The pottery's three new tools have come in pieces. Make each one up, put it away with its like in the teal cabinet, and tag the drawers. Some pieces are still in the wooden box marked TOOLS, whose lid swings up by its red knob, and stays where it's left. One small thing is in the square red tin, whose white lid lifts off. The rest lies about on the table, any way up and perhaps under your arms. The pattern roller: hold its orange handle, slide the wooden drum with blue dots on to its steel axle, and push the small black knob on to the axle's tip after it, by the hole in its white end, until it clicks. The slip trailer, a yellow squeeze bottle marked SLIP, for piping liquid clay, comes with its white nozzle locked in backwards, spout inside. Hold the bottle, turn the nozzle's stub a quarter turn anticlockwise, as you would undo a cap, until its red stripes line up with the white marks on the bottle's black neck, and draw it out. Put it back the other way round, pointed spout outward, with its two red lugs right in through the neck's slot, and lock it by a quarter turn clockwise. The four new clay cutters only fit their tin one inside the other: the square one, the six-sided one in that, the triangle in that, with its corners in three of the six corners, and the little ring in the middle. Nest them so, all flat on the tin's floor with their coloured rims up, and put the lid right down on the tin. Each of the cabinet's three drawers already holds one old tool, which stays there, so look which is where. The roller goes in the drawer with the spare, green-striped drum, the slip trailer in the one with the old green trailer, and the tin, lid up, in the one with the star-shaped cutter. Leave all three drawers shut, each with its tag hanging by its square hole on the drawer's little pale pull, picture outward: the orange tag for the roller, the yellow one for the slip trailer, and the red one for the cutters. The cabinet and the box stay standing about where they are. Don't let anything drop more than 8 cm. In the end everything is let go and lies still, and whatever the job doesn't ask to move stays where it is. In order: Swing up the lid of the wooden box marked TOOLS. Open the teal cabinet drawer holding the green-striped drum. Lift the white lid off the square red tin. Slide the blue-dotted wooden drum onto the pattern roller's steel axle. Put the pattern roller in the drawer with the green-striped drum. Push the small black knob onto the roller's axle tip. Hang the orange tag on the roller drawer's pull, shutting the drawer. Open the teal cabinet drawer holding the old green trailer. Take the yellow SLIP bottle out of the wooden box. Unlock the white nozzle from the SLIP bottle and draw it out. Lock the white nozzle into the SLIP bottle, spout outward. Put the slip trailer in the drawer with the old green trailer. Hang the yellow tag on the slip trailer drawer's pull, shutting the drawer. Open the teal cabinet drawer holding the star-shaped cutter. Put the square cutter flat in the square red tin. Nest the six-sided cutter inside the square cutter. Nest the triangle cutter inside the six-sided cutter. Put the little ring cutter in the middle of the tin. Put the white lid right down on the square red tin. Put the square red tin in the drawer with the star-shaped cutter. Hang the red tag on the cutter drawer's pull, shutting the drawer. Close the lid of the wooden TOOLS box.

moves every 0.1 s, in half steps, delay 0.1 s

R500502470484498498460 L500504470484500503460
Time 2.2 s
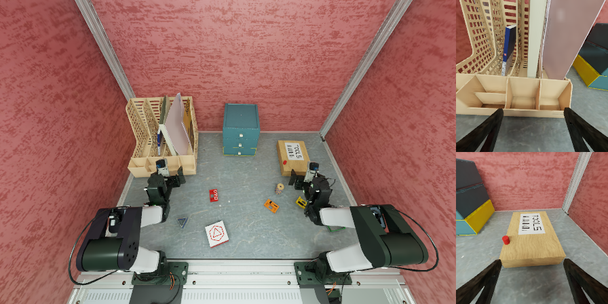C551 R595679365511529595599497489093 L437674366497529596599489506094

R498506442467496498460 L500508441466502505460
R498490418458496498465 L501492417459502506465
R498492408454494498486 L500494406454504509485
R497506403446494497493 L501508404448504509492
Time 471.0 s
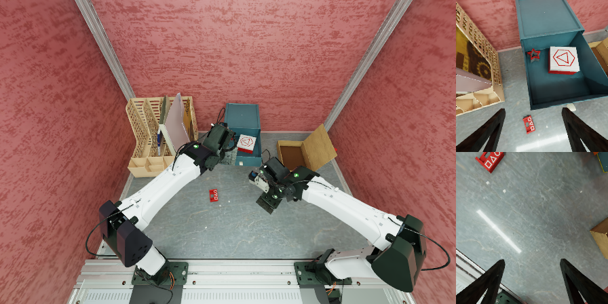C551 R544670327487596523561489578083 L497639363515572568597501478088

R432516524496466499500 L421514426486490503500
R444514518496472499500 L435510440489492502500
R447516517496472499500 L435510438489492502500
R443514515494470498500 L435514434487492502500
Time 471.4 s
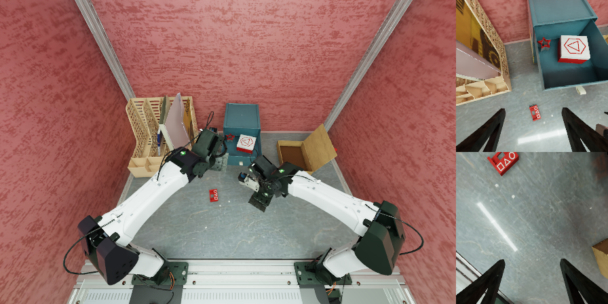C551 R536673330487597519550490586083 L488639356511574566598502481088

R434518518492466497500 L424522421484492503500
R449518511492472497500 L439516435487494502500
R456520505491472495500 L441516434485496501500
R456520505489470494500 L442520432483496500500
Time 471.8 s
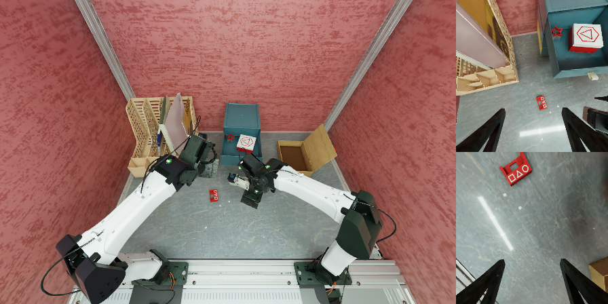C551 R528676333486598516537490592083 L479639348507577564599503485088

R441524510489466494500 L431528420480496501500
R458524504489472494500 L446522431483498500500
R462526499488472491500 L447520429485500501500
R460524500486470491500 L446524427483500500500
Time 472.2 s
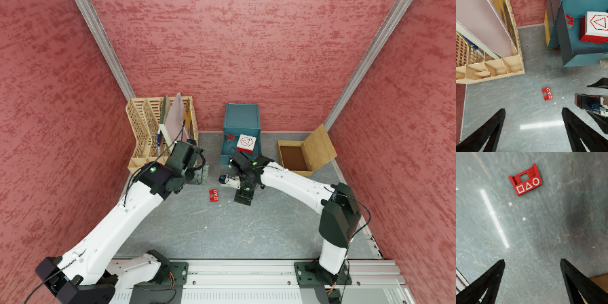C551 R520680336487598512524492597083 L470640340505579561599503488088

R447526506486466491500 L435532415480500501500
R463526497488472491500 L453524432483502500500
R463530497486472491500 L454524428484504498500
R454528502486470491500 L452528427481504499500
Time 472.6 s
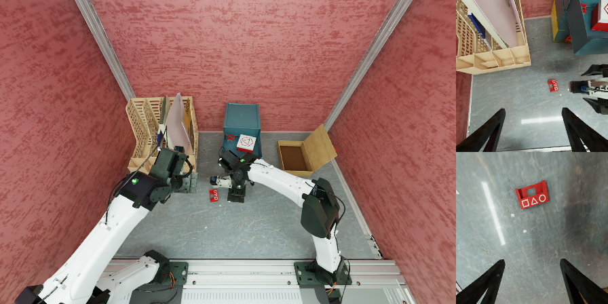C551 R512683339489599508510493599083 L461640332504581558599502490088

R436532513486466491500 L442534415479504499500
R437538509488468491500 L439528412482504498500
R451536501488472491500 L442528413482504496500
R464530500488478493500 L452528421482506496500
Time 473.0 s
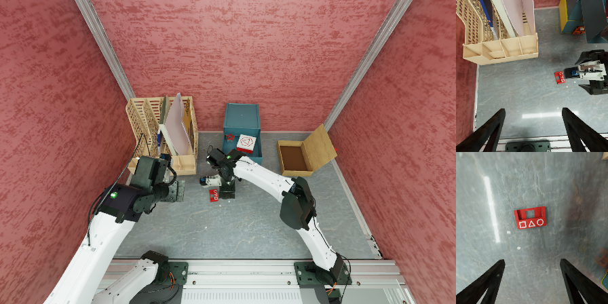C551 R500686344489599506495494600083 L451641324502583556600502494088

R477522498489484494500 L472528437482508496500
R495518490489490494500 L481526448485508494500
R509516482488492493500 L484524456487504495500
R509514480488494493500 L485522460489500494500
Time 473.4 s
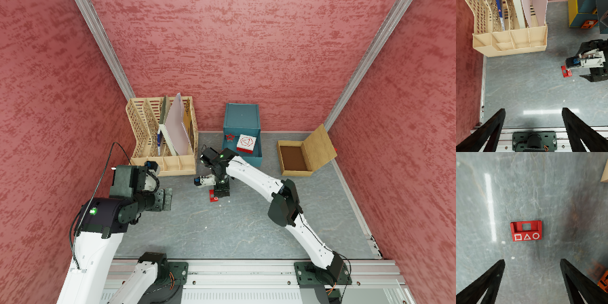C551 R494688347489599505488493599083 L443642317501584554600502496088

R506514483489496496500 L490520462491502495500
R503514486491498497500 L493520468493502495500
R505516487491498497500 L496520469494502493500
R504516489492498497500 L498518471494500493500
